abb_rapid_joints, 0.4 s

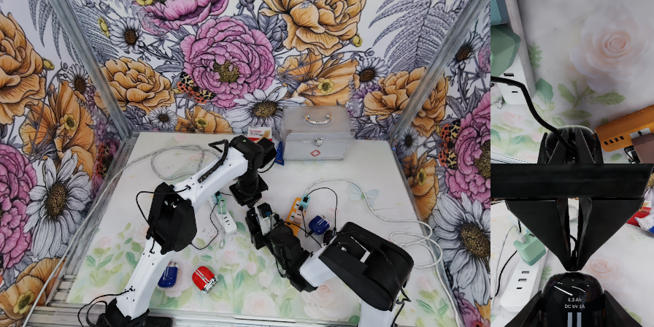R joints 49 110 28 64 16 5, 319 -11 75, 81 51 -28, 53 -85 0, 57. L joints -38 138 132 -85 6 -69, 353 9 97, -8 -6 -100, 53 -85 1, 7. Camera -72 -7 836, 62 4 -78, 6 -100 -1
T_ROB_R: MoveAbsJ [48.8,109.5,28.4,64.2,16.0,5.4], vmax, fine, tool0;
T_ROB_R: g_MoveTo 56.9;
T_ROB_L: MoveAbsJ [-37.7,138.3,132.3,-85.2,5.9,-69.1], vmax, fine, tool0;
T_ROB_L: g_MoveTo 7.4;

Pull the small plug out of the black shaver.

T_ROB_R: MoveAbsJ [49.4,106.7,26.5,57.4,15.7,5.3], vmax, fine, tool0;
T_ROB_R: g_MoveTo 43.9;
T_ROB_L: MoveAbsJ [-37.2,137.5,135.6,-86.5,2.6,-69.8], vmax, fine, tool0;
T_ROB_L: g_MoveTo 0.0;
